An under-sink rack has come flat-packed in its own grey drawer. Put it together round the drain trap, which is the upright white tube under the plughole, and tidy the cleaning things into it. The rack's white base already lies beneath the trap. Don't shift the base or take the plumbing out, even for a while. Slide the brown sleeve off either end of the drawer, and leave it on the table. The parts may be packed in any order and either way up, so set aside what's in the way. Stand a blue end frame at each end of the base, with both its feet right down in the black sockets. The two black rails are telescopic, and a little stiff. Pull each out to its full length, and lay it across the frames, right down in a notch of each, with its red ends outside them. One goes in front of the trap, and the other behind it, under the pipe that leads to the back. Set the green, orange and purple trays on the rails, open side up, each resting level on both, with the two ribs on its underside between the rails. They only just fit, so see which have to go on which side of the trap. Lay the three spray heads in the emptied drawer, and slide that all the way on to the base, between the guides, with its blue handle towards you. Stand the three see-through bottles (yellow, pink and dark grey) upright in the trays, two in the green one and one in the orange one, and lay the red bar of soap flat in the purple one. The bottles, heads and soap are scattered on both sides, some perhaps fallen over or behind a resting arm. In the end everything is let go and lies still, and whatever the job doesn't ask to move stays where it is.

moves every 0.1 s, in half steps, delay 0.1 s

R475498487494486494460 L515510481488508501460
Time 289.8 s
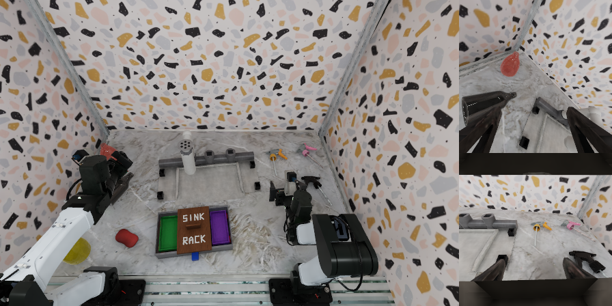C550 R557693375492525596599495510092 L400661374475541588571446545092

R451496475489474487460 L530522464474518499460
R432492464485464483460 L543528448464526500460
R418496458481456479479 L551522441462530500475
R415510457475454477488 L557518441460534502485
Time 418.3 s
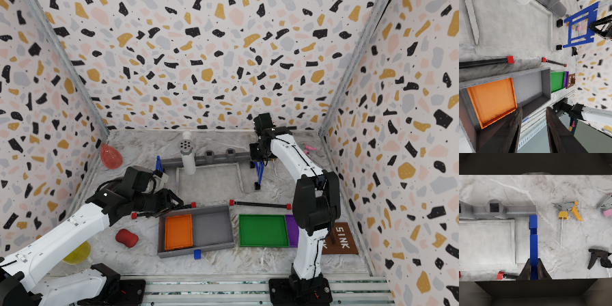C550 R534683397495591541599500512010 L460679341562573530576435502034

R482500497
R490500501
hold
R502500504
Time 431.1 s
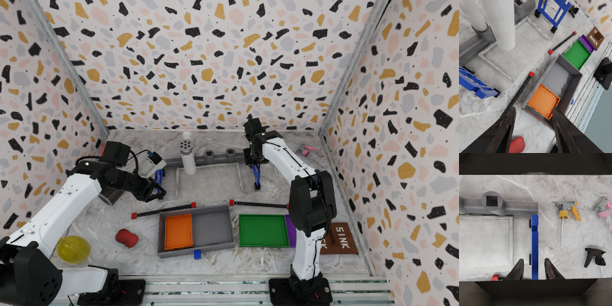C550 R532685396503590543598489516034 L444671352558578525565475428052

R541500452494448506500 L482488497525554513500
R535510450496442508500 L482488495525556515500
R531508452499438510500 L480488495525554515500
R531504452503436510500 L480490495525554515500
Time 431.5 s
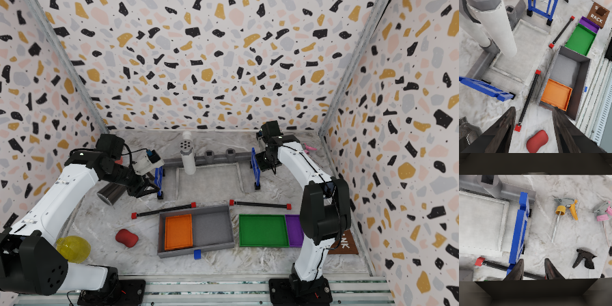C550 R542686389495592539593490535034 L440668355556580524549492413052

R531502452505434512500 L480490495525554515500
R529504450505434512510 L478492495525554515500
R527506448503432514510 L478492495523554517500
R527508444503432514506 L485498491515540511500
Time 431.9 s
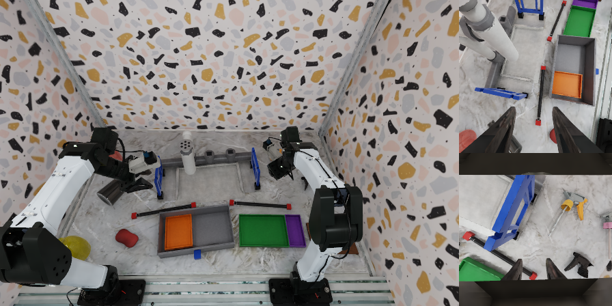C550 R551689383483592534581493558041 L435665358554581523527510404052

R527510440501432514500 L495504486506528506500
R524512433499432514500 L501510480498516502500
R522512431499432514500 L503508482494510500500
R522516427497434514500 L503508484492506498500
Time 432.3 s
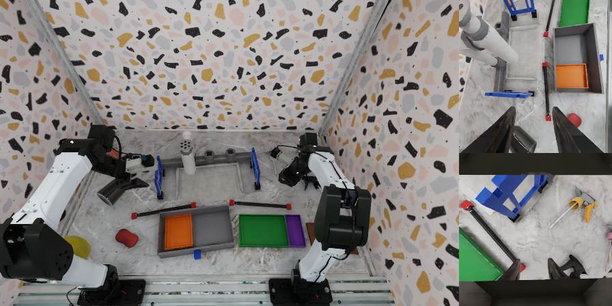C550 R559692378472592529563495578044 L434664358554581522514518403052

R522522425495434514500 L503508486492504498500
R520528425491434517500 L503506490494502498500
R516530427489434517500 L504502492
R512524433491434519500 L504502496
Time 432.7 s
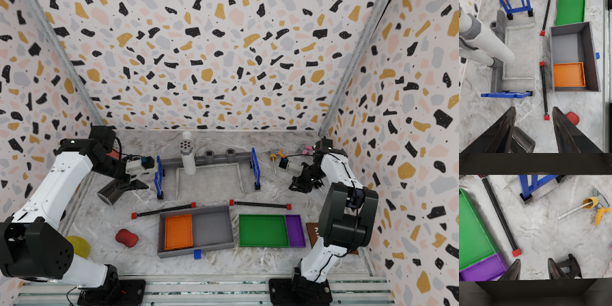C550 R567695371465592519539496592044 L434665357554582520512516402052

R509512443495436518500 L504500498
R503512452497452518500
R496514456495466518500
R488516461495480516500
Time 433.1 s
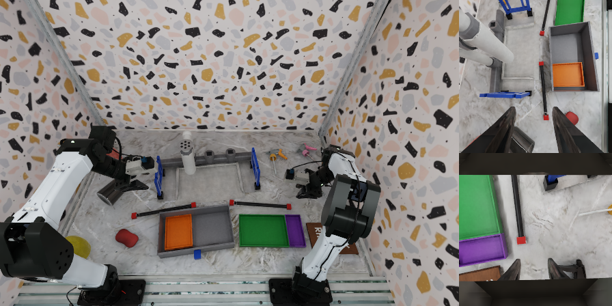C550 R573700366461592507514498599044 L434665357554582519512515402052

R486516465493488516500
R484516465491492517500
R488518467491494517500
R488518469493496516500
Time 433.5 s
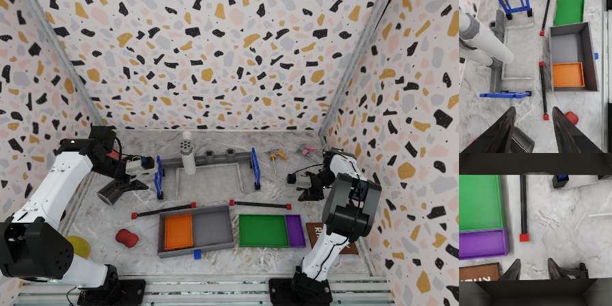C550 R574702364460591505507498600044 L434665357554582519512515402052

R488518469493498516500
R486514471493498514500
R482510473493498514500
R481506475493500514500
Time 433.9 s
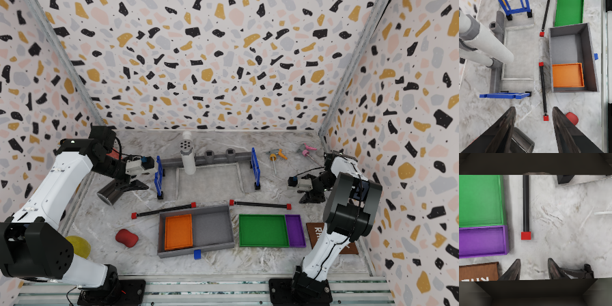C550 R575705363459591504505497600044 L434665357554582519512515402052

R481504475491500515500
R481502475491500515500
R481502475491500515500
R481500475491502515500
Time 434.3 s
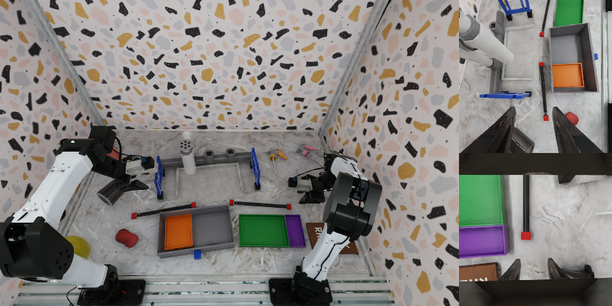C550 R575705363459591504504497600044 L434665357554582519512515402052

R481500475491502515500
R485498481493502512500
R489498489494500508500
R494498494
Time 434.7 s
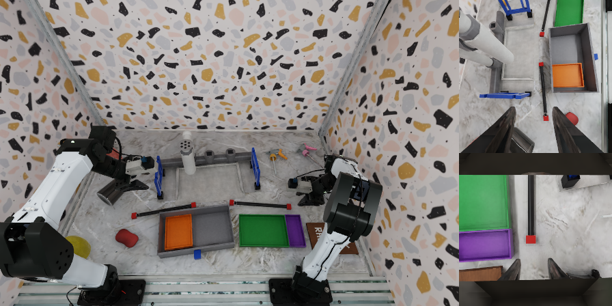C550 R573705360454589502505500600044 L434665357554582519512515402052

R498500496
hold
hold
hold
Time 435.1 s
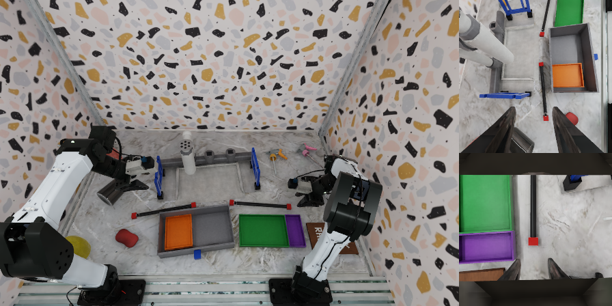C550 R573705360453588501505502600044 L434665357554582519512515402052

R490524499
R480548495
R474560497
R474558509506502496500
R479548521508502496500
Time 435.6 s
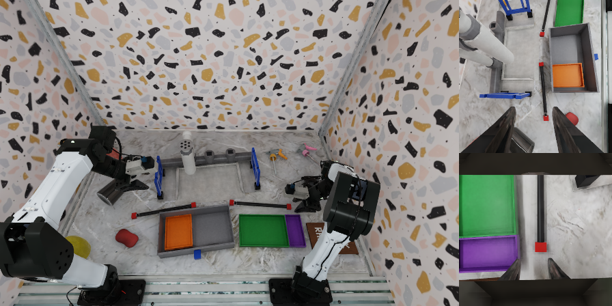C550 R570712356452588498505505600044 L434665357554582519512515402052

R481542523508504496500
R491526525508504496500
R493524516504502496500
R497512514
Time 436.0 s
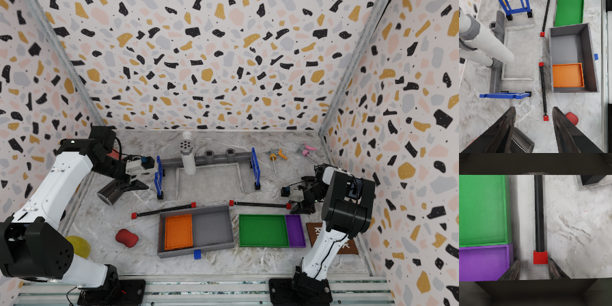C550 R567717357452588500505503600044 L434665357554582519512515402052

R501506514
R501504512
R501504512
R501504512
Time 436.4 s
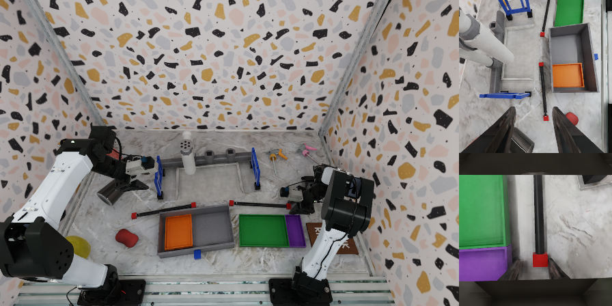C550 R567718358452588500506503600044 L434665357554582519512515402052

R501504510
R502504506502500498460
R502502502502500498460
R502502496498500498477
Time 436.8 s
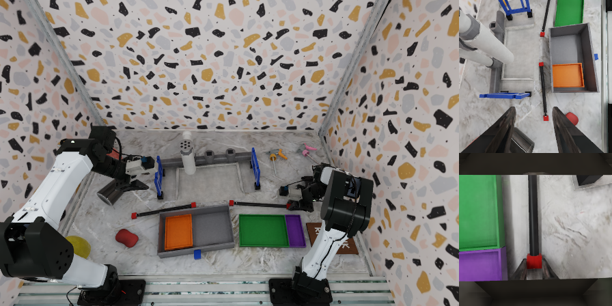C550 R567718359453588502506501600022 L434665357554582519512515402052

R502502496498500498480
R504502496498498498480
R504502496498498498480
R502502496
R502502496
R502502496
R502502496
R502480496
R502456496
R502436496
R502416498
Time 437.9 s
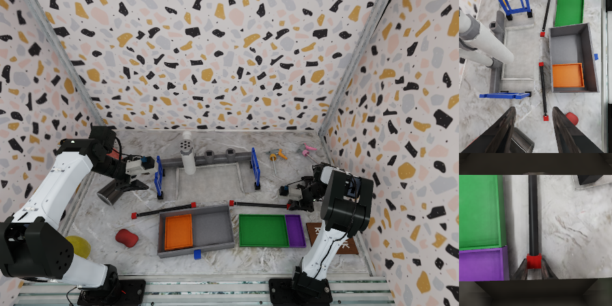C550 R567717359454589500506503600021 L434665357554582519512515402052

R496424500
R492440498504502504490
R490460497504502506490
R490468497504500506490
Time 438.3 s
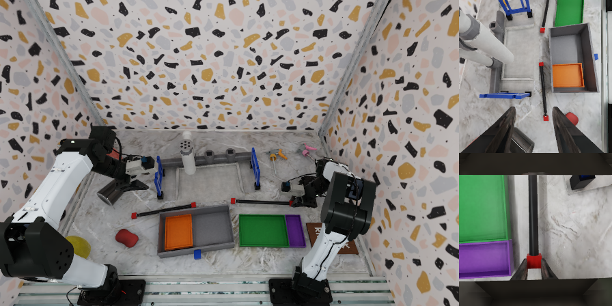C550 R568711359456590500506503600021 L434665357554582519512515402052

R490468499504500506490
R492470498504500506490
R492472502506502506490
R492478504506502506490
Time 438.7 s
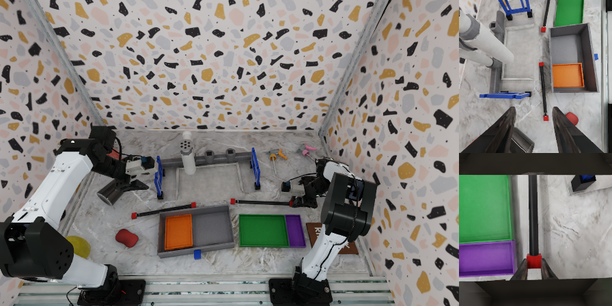C550 R568709358455590499506504600021 L434665357554582519512515402052

R494486506504502506490
R496494506
R498498506
R500500504
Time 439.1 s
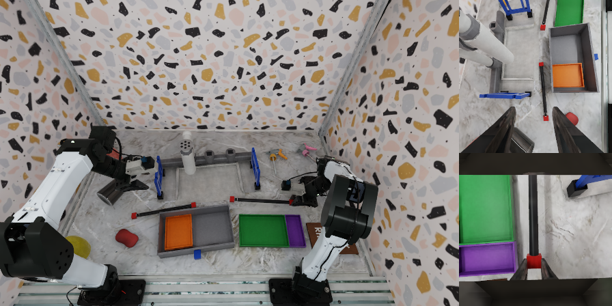C550 R567707359454589501506502600022 L434665357554582519512515402052

hold
R502504500
R500504500
R500504500
R500504500
R502504500
R502504500
R500504500
R500504500
R500504500
R502504500
hold
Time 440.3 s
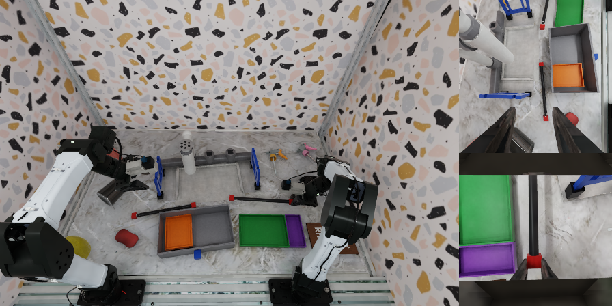C550 R567706359453588502506501600022 L434665357554582519512515402052

hold
R474488505502496498490 L518504503
R446474509506494500490 L538506508
R427460514508492500490 L555508511
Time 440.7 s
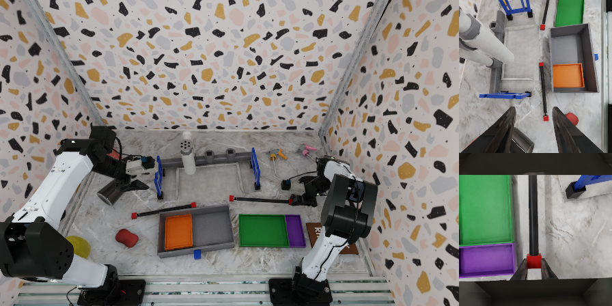C550 R565707359453588500505502600022 L435665357555582519512515402052

R439460513510496499490 L543504512
R441452515512498499490 L531518518
R439448519512500499490 L527532521502492504500
R427444522514498499490 L531544522502494504500
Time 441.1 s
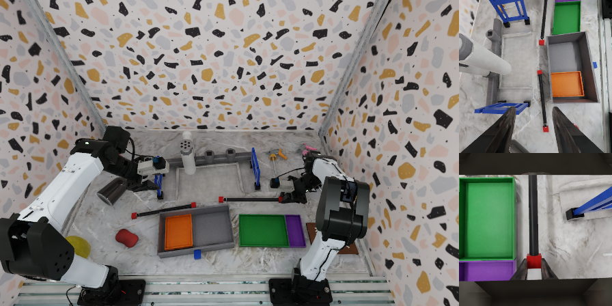C550 R555703360453588499500501600022 L443667357556581517510514401052

R439450519514498501490 L525532521502496504500
R441448519512500501490 L511514523506496504500
R437448522512500501490 L499500520506494504500
R425442524514498501490 L497498514506496504500
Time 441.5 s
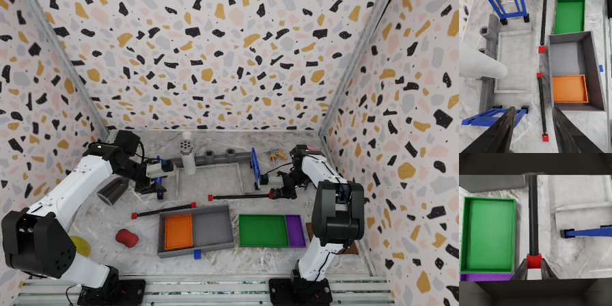C550 R545698362454589500496498600022 L447672358556581516511512401052

R439450515512498501490 L496500508504496504500
R441448515512500501490 L496500508504498504500
R439444517514500501490 L496500506
R431440520514500501490
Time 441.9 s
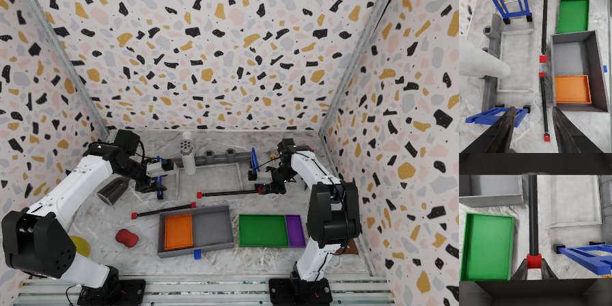C550 R534693364454589500492495600022 L447672360555581518512514402052

R441448515514498501490
R453454513512502501490
R463462512510502499490
R465462514510502499490
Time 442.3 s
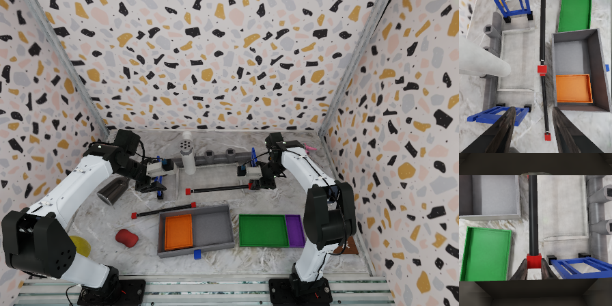C550 R524688366453588502489492599022 L447672360554582519513514402052

R467464514512500499490
R475474513510502497490
R481480513508502498490
R483482513508502498490
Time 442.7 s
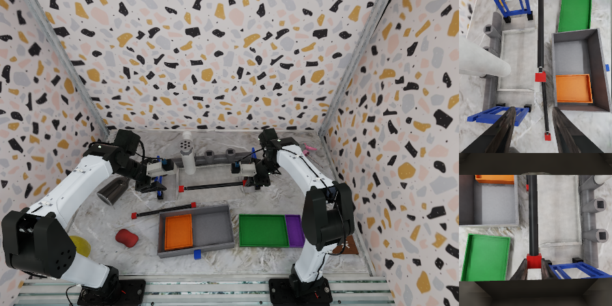C550 R519684367452587504488489599022 L447672360554582519513514402052

R485484515508502498490
R485488513508502496490
R485490513506502496490
R489492515506502496490
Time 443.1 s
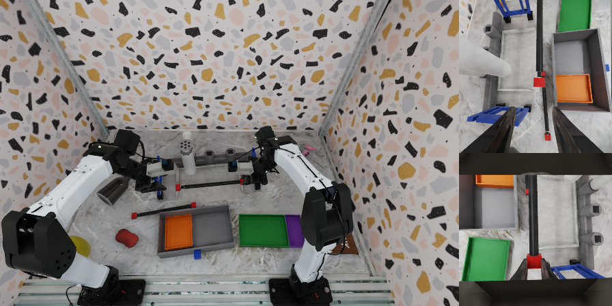C550 R516681367452587504488488599022 L447672360554582519513514402052

R495494514506502498490
R499496514508502498490
R501496512508502498490
R501496512508502498490
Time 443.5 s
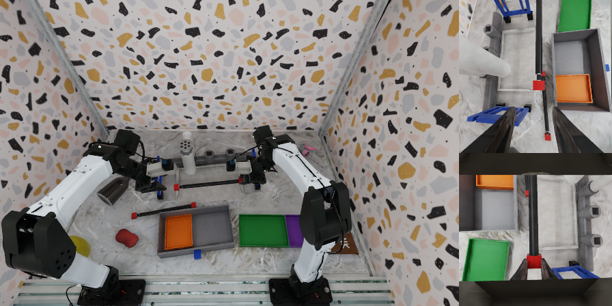C550 R515681367452588504487489599022 L447672360554582519513514402052

R501496512508502498490
R501496510506502498490
R498496508
R498494506
R498494504
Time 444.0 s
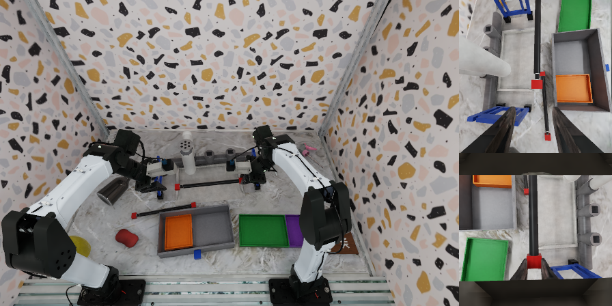C550 R516681368453588505488488599022 L447672360554582519513514402052

R498494502
R498494502
R498494500
R500496500
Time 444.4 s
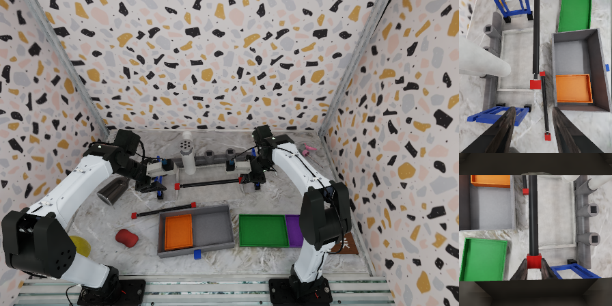C550 R515681368453588506488487598022 L447672360554582519513515402052

R500496500
R500496500
R500496500
R500496500
R500496500
R500496500
R500496500
R500496500
R500496500
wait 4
L516518501
L526532505
L532542506
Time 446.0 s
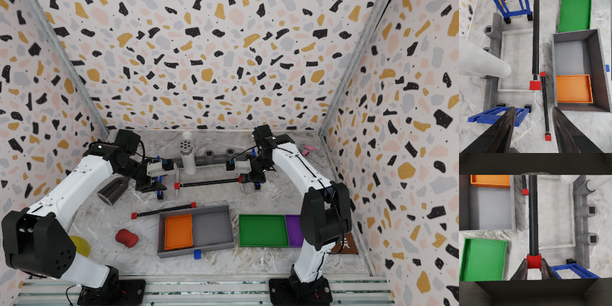C550 R515681368453588507488486598022 L448672360555582519512515402052

L527548509
L519548513498494502500
L513546515498494502500
L509546514496494502500
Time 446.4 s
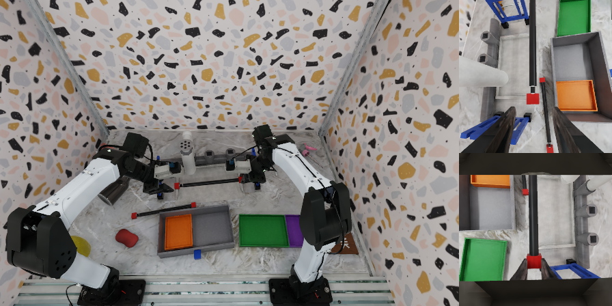C550 R515681368453588507488486598022 L453675360556580519510516402052

L505542512496494504500
L505542510496494504500
L504542508496494504500
L504544506496494504500
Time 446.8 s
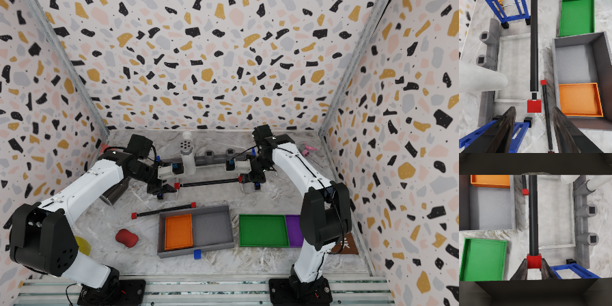C550 R515681368453588507488486598022 L455678361557580520510517402052

L500540506494494506500
L498536506494494506500
L496530504496494506500
L494526504496494506500
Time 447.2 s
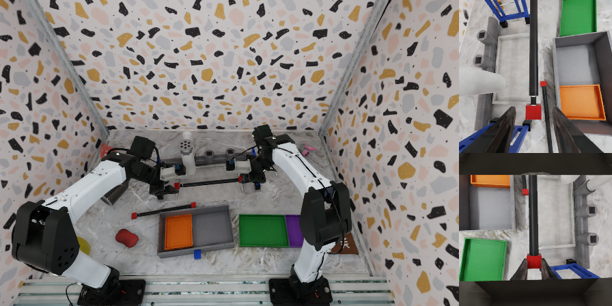C550 R515681368453588507488486598022 L456680362557580519511516402052

L494526502496496504500
L492526502496496504500
L494524500496496504500
L494518500496496504500
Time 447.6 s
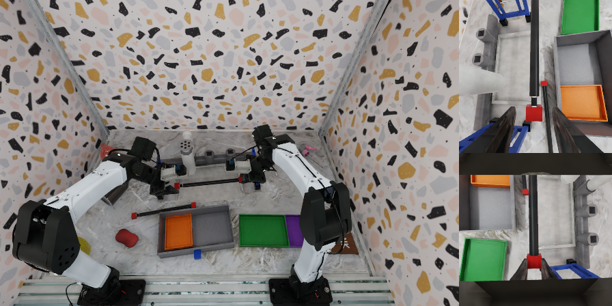C550 R515681368453588507488486598022 L456681362556581520511516402052

L496508502
L498502502500500500460
L500500500500500500460
L500500500500500500467
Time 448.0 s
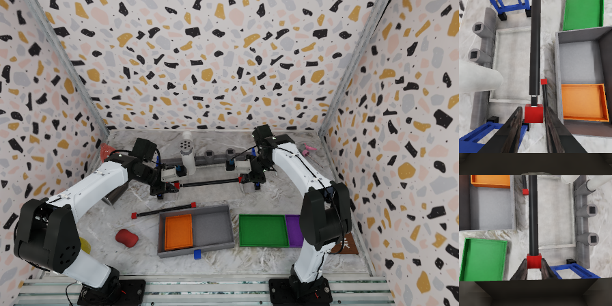C550 R515681368453588506488487598022 L455683362554582520513515402028

L500500500500500500479
L500500500500500500479
L500500500500500500479
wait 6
R527500511 L472498504498500500490
R553498521496500500490 L444496509496500500490
R574496530 L422494510494502498490
